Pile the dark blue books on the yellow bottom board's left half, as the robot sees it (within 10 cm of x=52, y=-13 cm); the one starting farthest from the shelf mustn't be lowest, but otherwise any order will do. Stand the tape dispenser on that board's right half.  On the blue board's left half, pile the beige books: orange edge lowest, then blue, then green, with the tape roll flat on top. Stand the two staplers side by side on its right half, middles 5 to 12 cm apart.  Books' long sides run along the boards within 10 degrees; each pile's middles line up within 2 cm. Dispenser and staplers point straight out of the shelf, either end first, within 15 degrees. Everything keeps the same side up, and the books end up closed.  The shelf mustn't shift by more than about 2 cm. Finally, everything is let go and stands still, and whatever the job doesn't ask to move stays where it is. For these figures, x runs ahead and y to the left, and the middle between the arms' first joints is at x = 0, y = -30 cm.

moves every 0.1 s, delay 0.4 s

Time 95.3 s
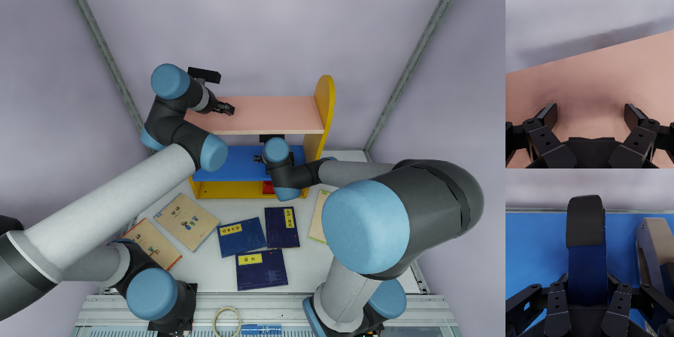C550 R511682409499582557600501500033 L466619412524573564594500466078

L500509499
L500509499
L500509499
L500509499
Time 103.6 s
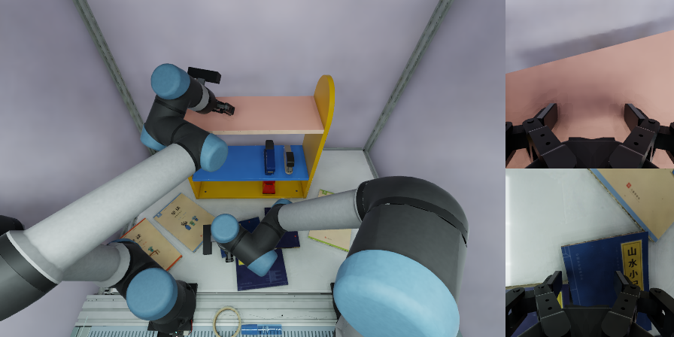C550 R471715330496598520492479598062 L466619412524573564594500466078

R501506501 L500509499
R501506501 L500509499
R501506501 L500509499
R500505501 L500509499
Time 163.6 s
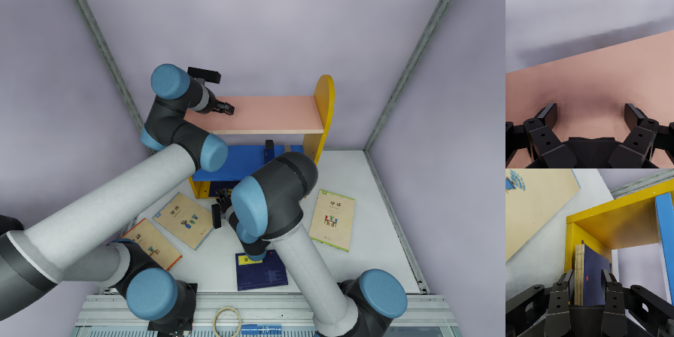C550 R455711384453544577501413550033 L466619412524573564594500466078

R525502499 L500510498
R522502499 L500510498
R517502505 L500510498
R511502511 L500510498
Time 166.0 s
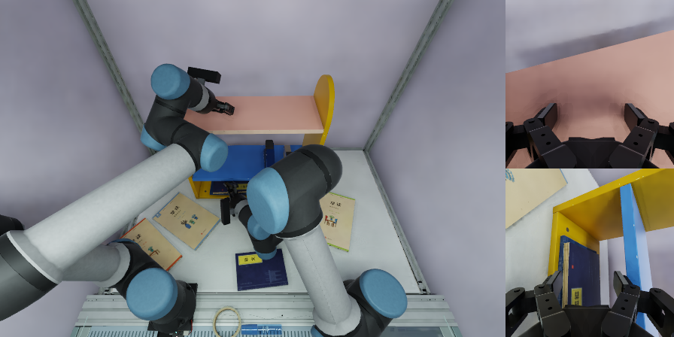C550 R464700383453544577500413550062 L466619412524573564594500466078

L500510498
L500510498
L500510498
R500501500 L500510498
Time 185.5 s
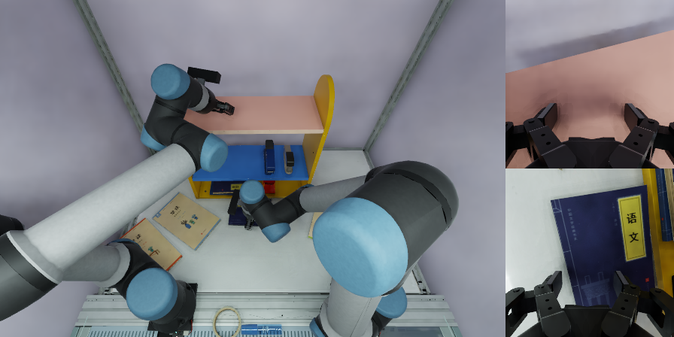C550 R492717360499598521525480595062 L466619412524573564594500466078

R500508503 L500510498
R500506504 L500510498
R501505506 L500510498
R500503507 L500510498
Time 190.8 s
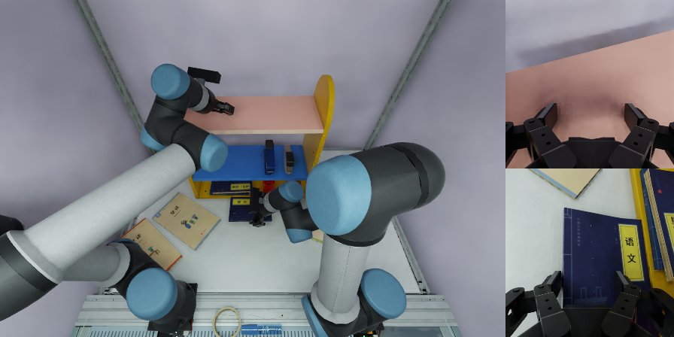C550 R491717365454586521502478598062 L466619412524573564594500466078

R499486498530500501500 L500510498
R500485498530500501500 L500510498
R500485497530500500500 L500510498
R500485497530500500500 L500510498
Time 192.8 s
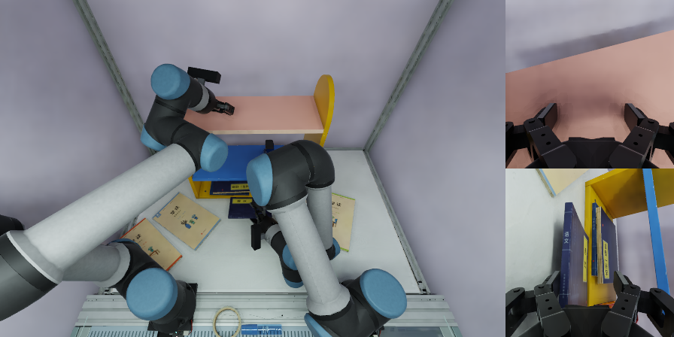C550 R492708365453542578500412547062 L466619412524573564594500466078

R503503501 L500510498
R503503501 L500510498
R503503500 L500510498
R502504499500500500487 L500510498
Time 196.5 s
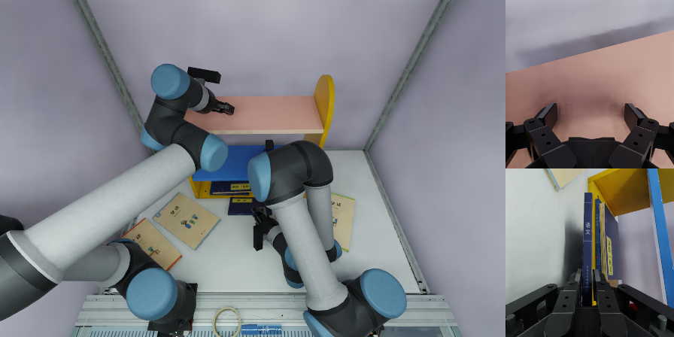C550 R494711365453542578500412547012 L466619412524573564594500466078

R451455486 L500510498
R458462490 L500510498
R469471493 L500510498
R481481496 L500510498
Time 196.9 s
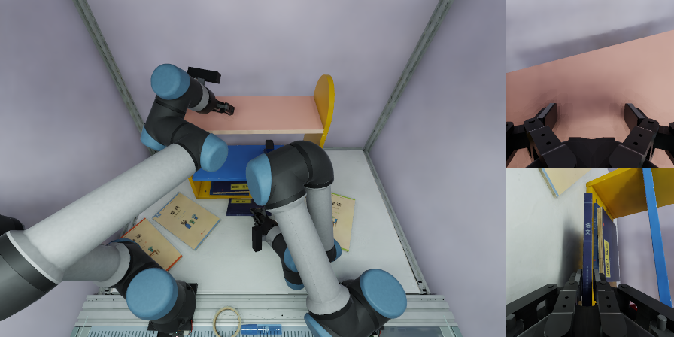C550 R491707362453542578500412547012 L466619412524573564594500466078

R490489498 L500510498
R494494499 L500510498
R497496500 L500510498
R498497501 L500510498
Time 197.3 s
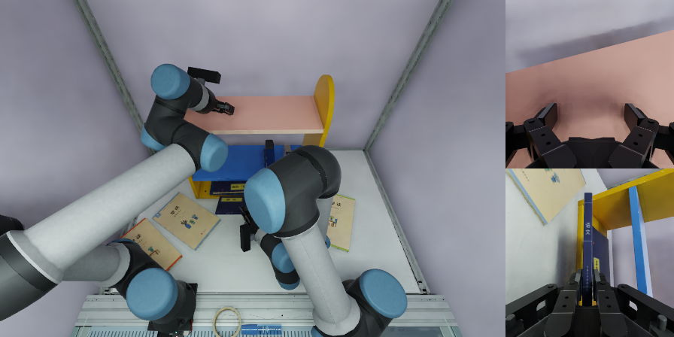C550 R482699360453542578500412548012 L466619412524573564594500466078

R499498501 L500510498
L500510498
L500510498
L500510498
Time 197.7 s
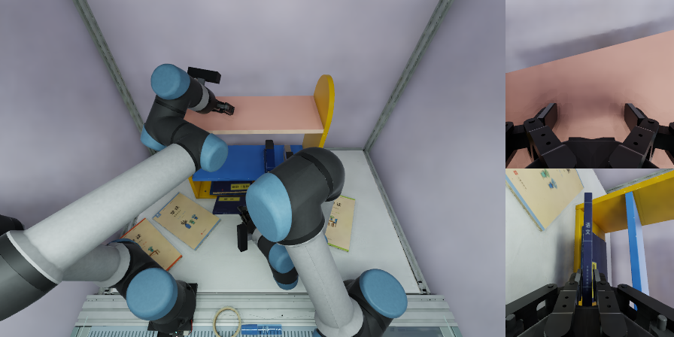C550 R480697359453542578500412547012 L466619412524573564594500466078

L500510498
R496504502502500500490 L500510498
R491506505505500500490 L500510498
R486508507507500500490 L500510498
R483510508508500500490 L500510498
R481511509508500500490 L500510498
R484509507507500500490 L500510498
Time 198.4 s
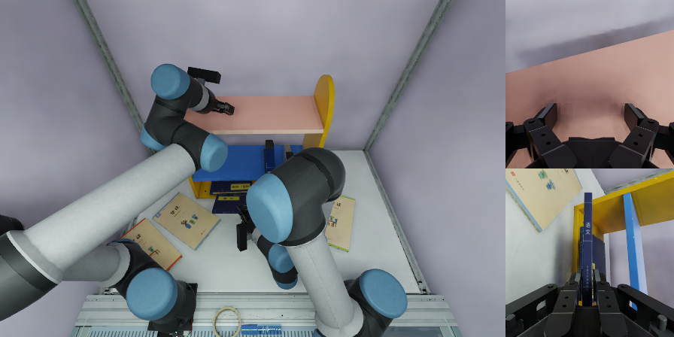C550 R480697360453541578500411546012 L466619412524573564594500466078

R487508510505500500490 L500510498
R490507514504500499490 L500510498
R492506517503500499490 L500510498
R493506520 L500510498
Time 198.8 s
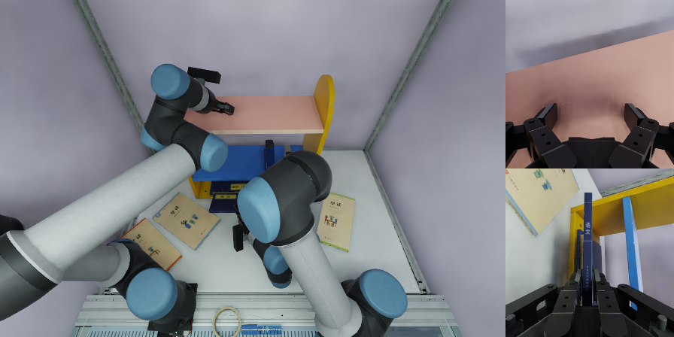C550 R476699362453535581501408540012 L466619412524573564594500466078

R494506522503500500490 L500510498
R494506523 L500510498
R496506524 L500510498
R498505524 L500510498
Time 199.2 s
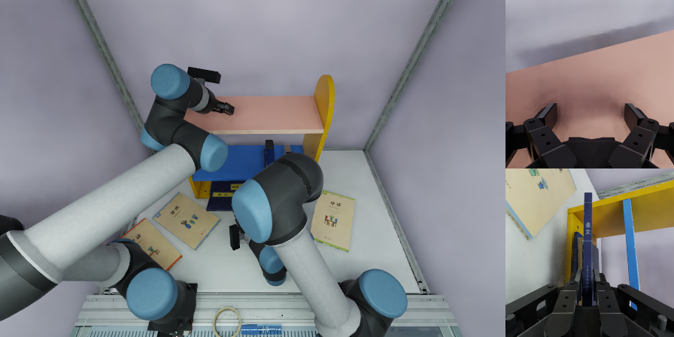C550 R473700365453533582500407537012 L466619412524573564594500466078

R499504524 L500510498
R500504525 L500510498
R500504525 L500510498
R500504525 L500510498
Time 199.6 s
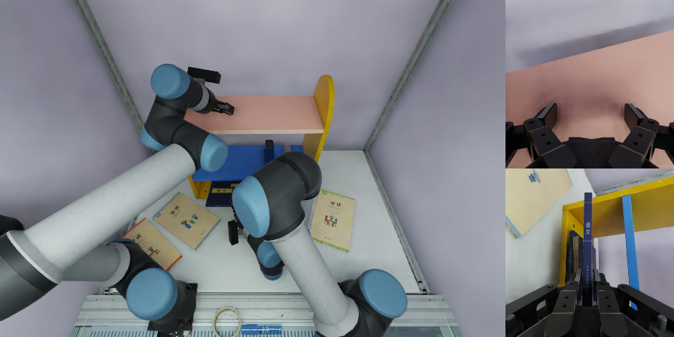C550 R472701371453531583501406535012 L466619412524573564594500466078

R500505525 L500510498
R500504520 L500510498
R500504520 L500510498
R500504520 L500510498
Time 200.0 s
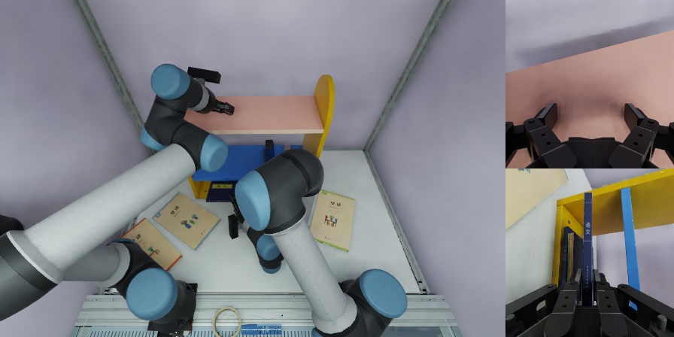C550 R472701377453530583501406535012 L466619412524573564594500466078

R500504522 L500510498
R500504523 L500510498
R501505524 L500510498
R501505525 L500510498
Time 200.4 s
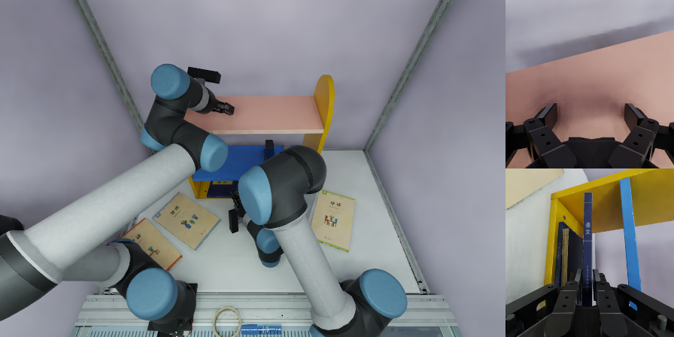C550 R472701382453530583501406535012 L466619412524573564594500466078

R501505523 L500510498
R501508517 L500510498
R500512512 L500510498
R500517505495500499519 L500510498
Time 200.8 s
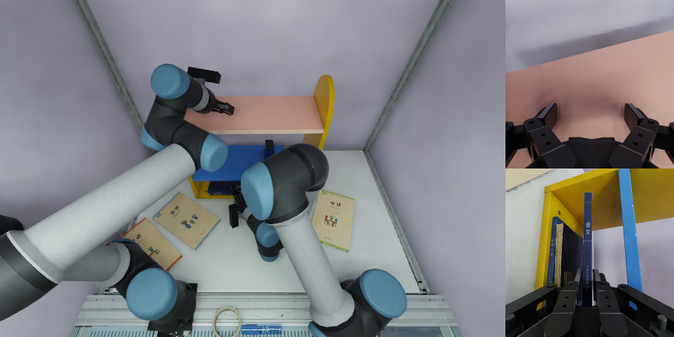C550 R472701387453530583501406535012 L466619412524573564594500466078

R500522501490500499519 L500510498
R500521499489500499519 L500510498
R500517492491500499519 L500510498
R501512486493500500518 L500510498
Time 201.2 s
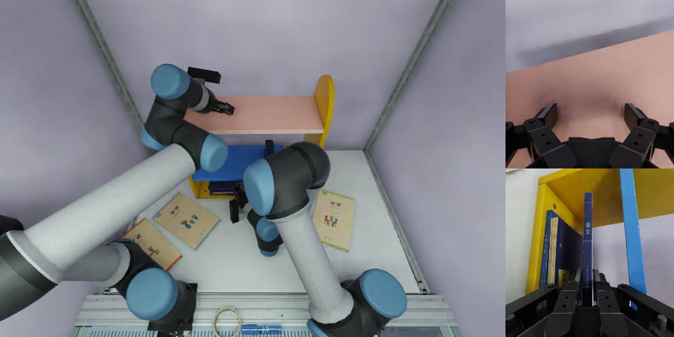C550 R472703391453530583501406535012 L466619412524573564594500466078

R501507481496500500500 L500510498
R501505482 L500510498
R500503480 L500510498
R500502478 L500510498
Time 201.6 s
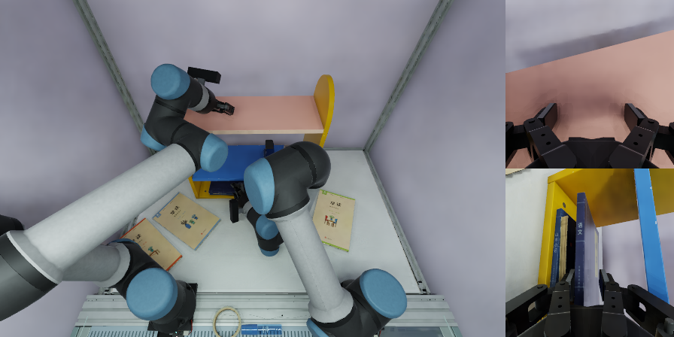C550 R471707391453537580500409542031 L466619412524573564594500466078

R500501476 L500510498
R501501478 L500510498
R495502484 L500510498
R489503490 L500510498
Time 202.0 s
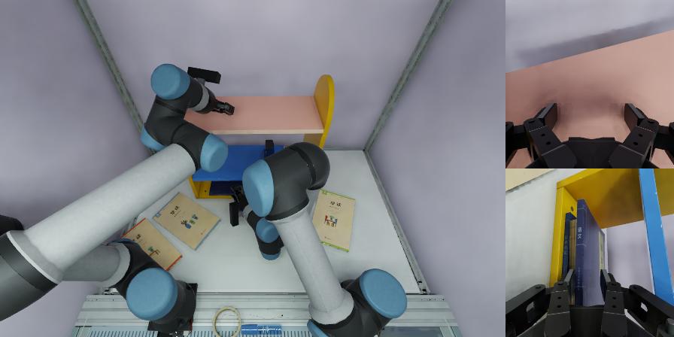C550 R471708387453538580501410544031 L466619412524573564594500466078

R483504494 L500510498
R482505497 L500510498
R486505504 L500510498
R491505511 L500510498
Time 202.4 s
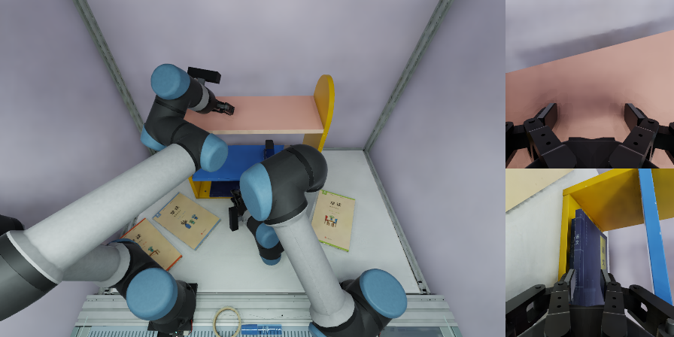C550 R471708382453538580501410544031 L466619412524573564594500466078

R495505516 L500510498
R498504520 L500510498
R499504523 L500510498
R500504524 L500510498
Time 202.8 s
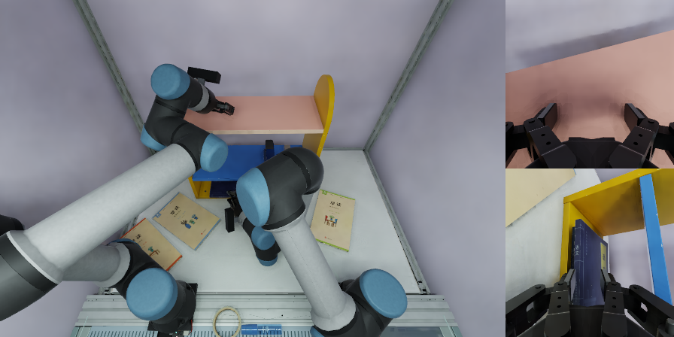C550 R467708383453538580501410543031 L466619412524573564594500466078

R500504524 L500510498
R501504518 L500510498
R501504512 L500510498
R501499499 L500510498
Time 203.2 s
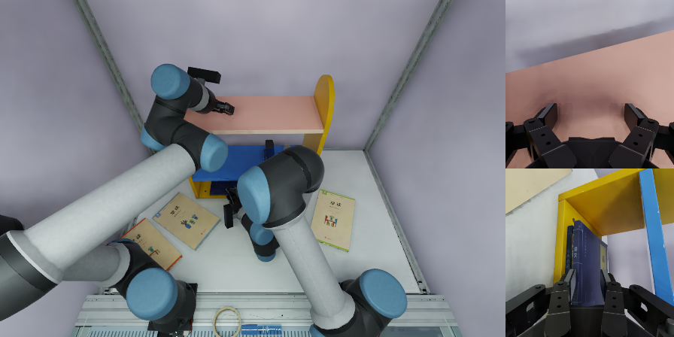C550 R466708387453538580501410543031 L466619412524573564594500466078

R501495489 L500510498
R501476475499500499531 L500510498
R501457463499500499531 L500510498
R500461467499500499531 L500510498
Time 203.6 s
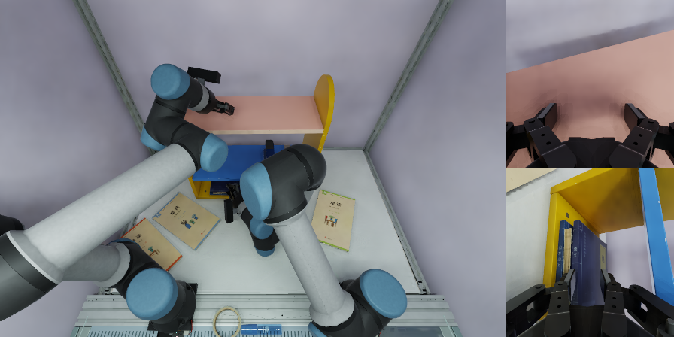C550 R466708391453538580501410543031 L466619412524573564594500466078

R501470475500500499531 L500510498
R501483484500500499523 L500510498
R501492491500500500509 L500510498
R501497495 L500510498
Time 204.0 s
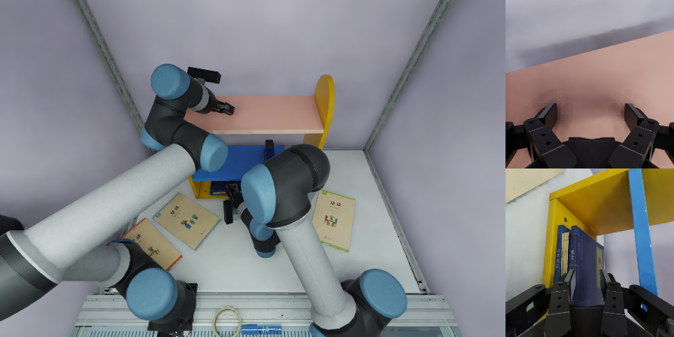C550 R466701386453538580501410544039 L466619412524573564594500466078

R501500497 L500510498
R501501498 L500510498
L500510498
L500510498
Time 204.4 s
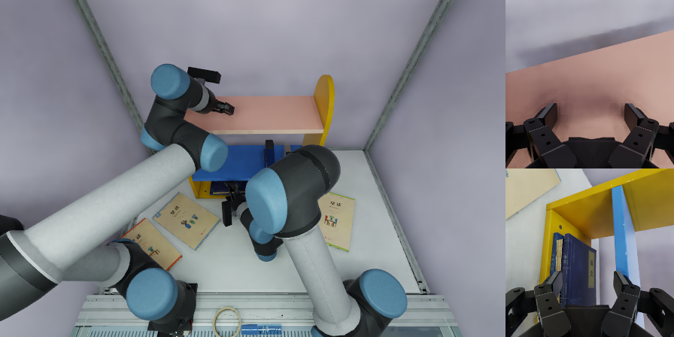C550 R466697382453538580500410543062 L466619412524573564594500466078

L500510498
L500510498
L500510498
R500500500499500499500 L500510498
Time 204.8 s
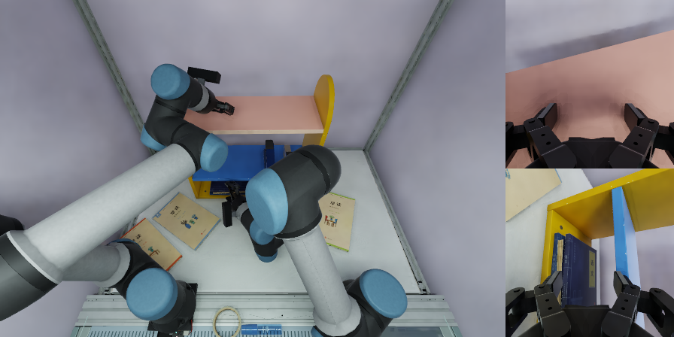C550 R467697382453538580501410544062 L466619412524573564594500466078

R501500500497499496500 L500510498
R503499499495499492500 L500510498
R507498496492498487500 L500510498
R512497492489497483500 L500510498
R518497487487496479500 L500510498
R523498481485496477500 L500510498
R528499475484495476500 L500510498
R532500470483494476500 L500510498
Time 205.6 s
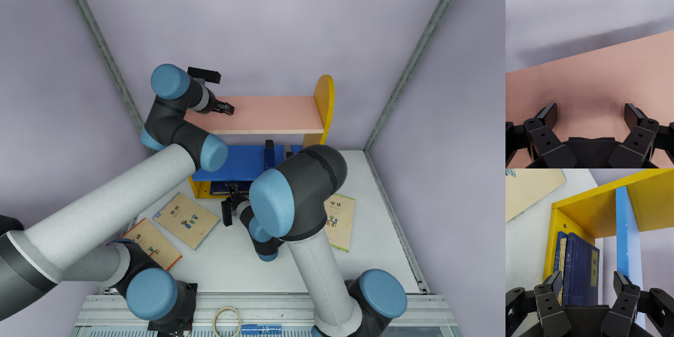C550 R467697381455545577494412548062 L466619412524573564594500466078

R535501466484494477500 L500510498
R535501466485494479500 L500510498
R531502468487495482500 L500510498
R525501475490496486500 L500510498
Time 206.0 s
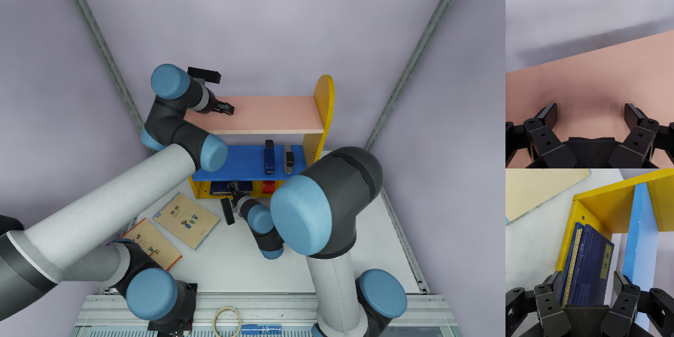C550 R472696377463562569476422558062 L466619412524573564594500466078

R517501483493497491500 L500510498
R511501490496498495500 L500510498
R506501495498499497500 L500510498
R503501497 L500510498
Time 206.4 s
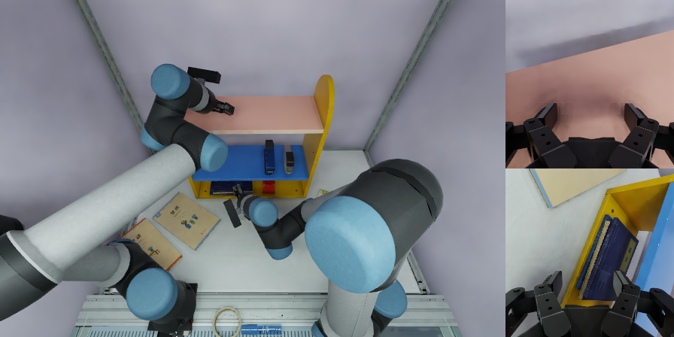C550 R480696369471576559461435565062 L466619412524573564594500466078

R502500499 L500510498
L500510498
L500510498
L500510498
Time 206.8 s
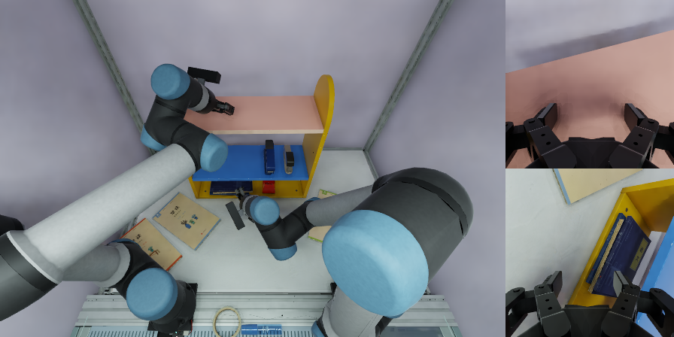C550 R482697367474579556457439566062 L466619412524573564594500466078

L500510498
L500510498
R503500502499501500500 L500510498
R512500507497504499500 L500510498
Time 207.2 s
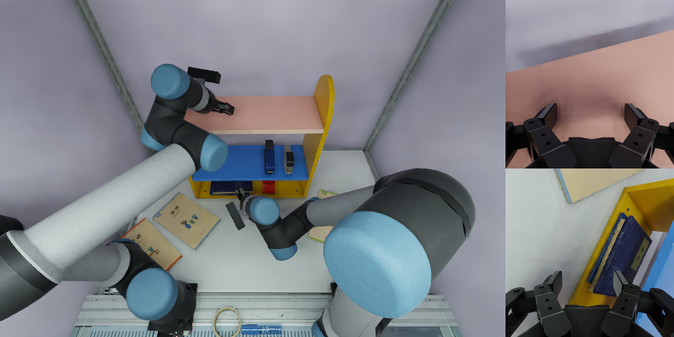C550 R483696366474579556457439566062 L466619412524573564594500466078

R527500514495507498500 L500510498
R544499521491512497500 L500510498
R562498526488516496500 L500510498
R579497527484520495500 L500510498
R593496524481523495500 L500510498
R603495517478526496500 L500510498
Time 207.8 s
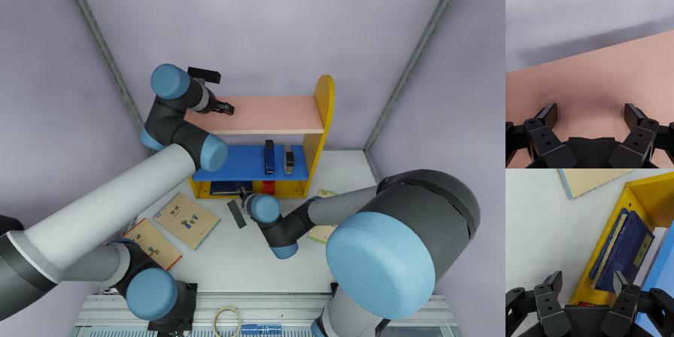C550 R487697368477581554458441570062 L466619412524573564594500466078

R609494507477528498500 L500510498
R609493497476529499500 L500510498
R604491486476529501500 L500510498
R595491477477528502500 L500510498
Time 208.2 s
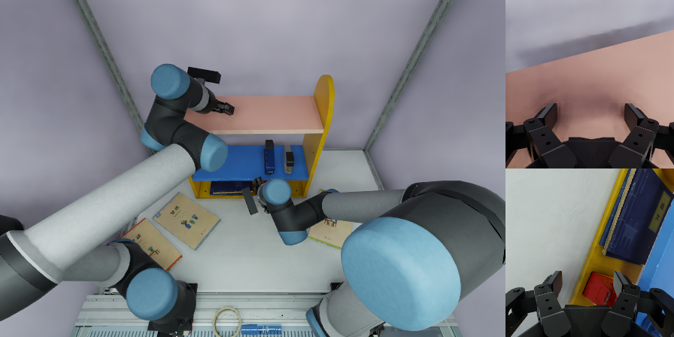C550 R506696375489588546469453583062 L466619412524573564594500466078

R583491471479527503500 L500510498
R569491469482524504500 L500510498
R554493472485520504500 L500510498
R538494477489515503500 L500510498
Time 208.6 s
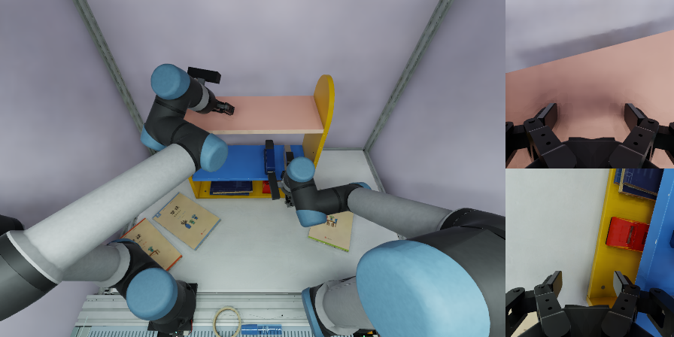C550 R532694374499596528490472595062 L466619412524573564594500466078

R523496485493509502500 L500510498
R513498491496505501500 L500510498
R506499496498503501500 L500510498
R503499499 L500510498
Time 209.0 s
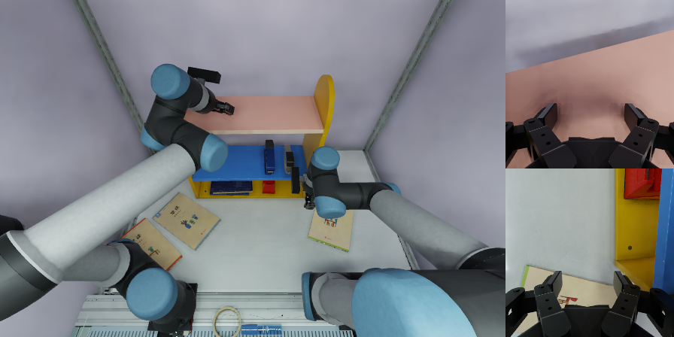C550 R548692367501599514509486599062 L466619412524573564594500466078

L500510498
L500510498
L500510498
L500510498
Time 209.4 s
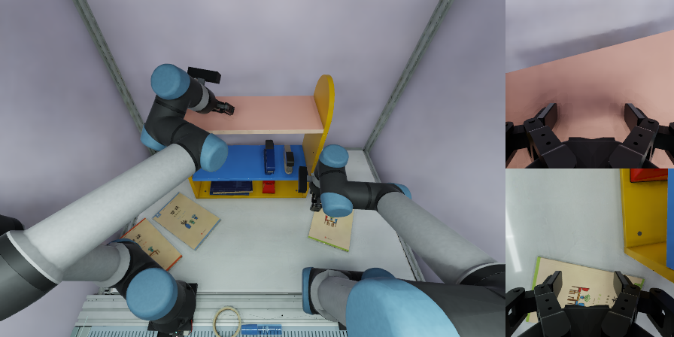C550 R552692365500599511514489598062 L466619412524573564594500466078

L500510498
L500510498
L500504497
L500498496
L494479486
L488460477
L489462478
L491470483
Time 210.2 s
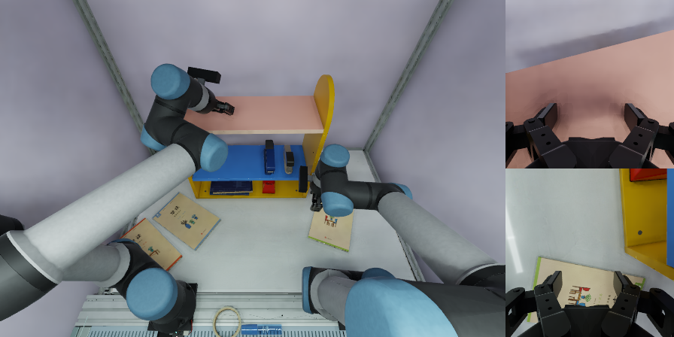C550 R552692365500599510515490598062 L466619412523573564594500466078

L495482489
L498491494
L500496497
L500498498
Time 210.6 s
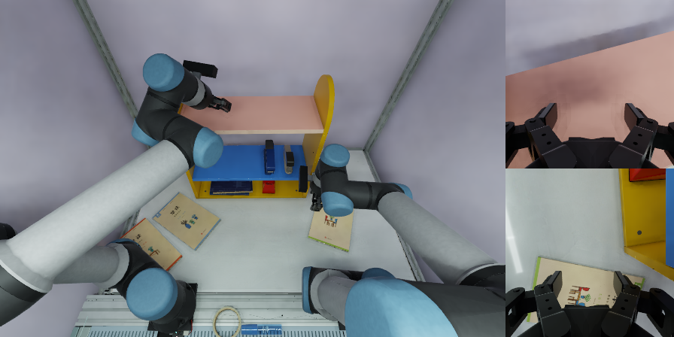C550 R552692365500599510515490598062 L463611408523574563594500466078

hold
hold
hold
hold
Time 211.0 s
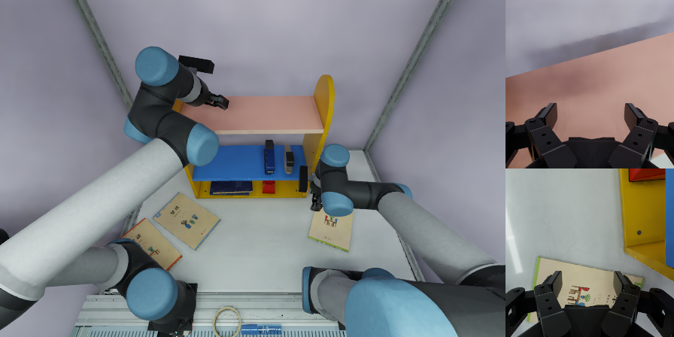C550 R552692365500599511515490598062 L463609407523574563594500466078

hold
L496491501
L483465500500500502500
L464431495500499504500
L443398486500499505500
L449411486500499505500
L439401476500498505500
L438405468500498505500
